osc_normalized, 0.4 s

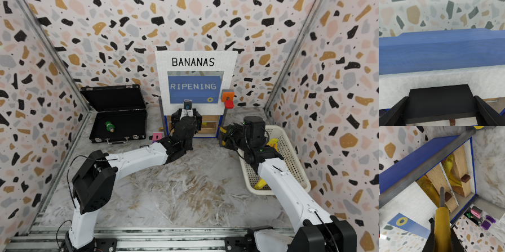R 387 -214 229, 80 36 -49, -60 36 -71, 18. L 471 -62 243, 99 -6 -14, -7 -100 -2, 82. Camera -60 -57 795, 64 -2 -77, -1 -100 1

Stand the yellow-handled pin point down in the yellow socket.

[0.040, -0.083, -0.094, -0.025, 0.268, 0.029, 1.00, -0.001, 0.005, -0.359, 0.012, 0.069, 0.004, 0.15]
